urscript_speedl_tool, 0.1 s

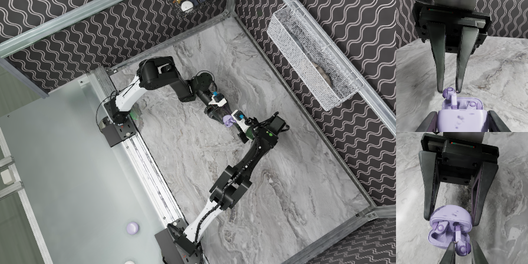R 162 1149 408, -54 56 62, 70 -11 71, 15. L 121 1161 432, 66 10 -75, -75 -4 -66, 49. Camera 1238, 0 95 30, 100 0 0

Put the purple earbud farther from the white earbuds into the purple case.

speedl(in_tool([0.002, 0.001, -0.004, -0.01, -0.01, -0.02]), a=5) # right
rq_move(224) # right
speedl(in_tool([0.006, 0.001, -0.007, 0.00, 0.00, 0.00]), a=5) # left
rq_move(238) # left
